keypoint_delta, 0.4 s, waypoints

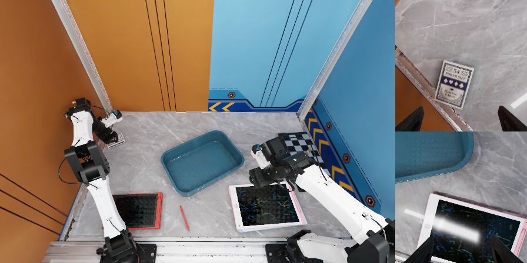R 248 724 371, -13 94 33, 94 1 34, 71. L -434 780 635, 15 93 34, 72 14 -68, 91. Camera 875, 0 77 64, 100 0 0

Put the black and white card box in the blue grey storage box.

R500500500504500502496500498 L493552525511496510498495509
